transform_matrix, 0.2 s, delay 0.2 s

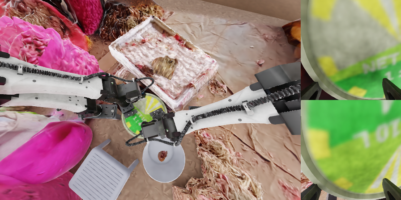R -49 -38 334, 15 12 -98, 88 45 18, 94. L 29 132 335, -11 -12 -99, -86 -48 15, 94. Camera -82 1 896, 27 2 -96, 3 -100 -2
right matrix: -0.461 0.875 0.145 -0.049 0.887 0.447 0.120 -0.038 0.040 0.184 -0.982 0.334; gripper: 0.094
left matrix: 0.493 -0.863 -0.108 0.029 -0.868 -0.481 -0.121 0.132 0.052 0.154 -0.987 0.335; gripper: 0.094

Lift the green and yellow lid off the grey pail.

right matrix: -0.462 0.874 0.155 -0.046 0.883 0.435 0.178 -0.026 0.089 0.219 -0.972 0.331
left matrix: 0.461 -0.873 -0.157 0.022 -0.882 -0.431 -0.191 0.120 0.099 0.227 -0.969 0.335
